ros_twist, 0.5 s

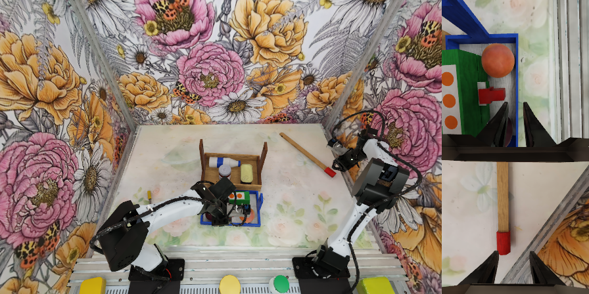R 420 -501 72, 28 8 -96, 57 -82 10, 51. L 162 34 77, -1 -41 -91, -100 5 -1, 24. Camera -126 71 889, 63 -1 -78, -1 -100 0

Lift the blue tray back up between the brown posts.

right_twist: {linear: {x: 0.001, y: 0.000, z: 0.000}, angular: {x: 0.00, y: 0.00, z: -0.01}}
right_gripper: {position: 0.050}
left_twist: {linear: {x: 0.000, y: 0.000, z: 0.000}, angular: {x: 0.00, y: 0.00, z: 0.00}}
left_gripper: {position: 0.023}
